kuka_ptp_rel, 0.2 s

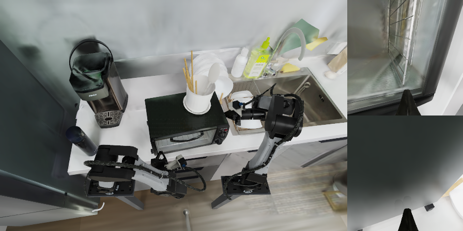R joints -16 112 63 -53 -71 -110, 331 -237 104, 19 93 -32, 98 -16 12, 0. L joints -97 106 48 -57 -69 -38, 133 80 85, 95 5 -32, -30 -20 -93, 0. Camera -181 11 899, 54 1 -84, -1 -100 -1

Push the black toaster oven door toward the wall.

L: PTP_REL {A1 1.90, A2 -2.01, A3 -1.13, A4 1.46, A5 -3.12, A6 3.84}
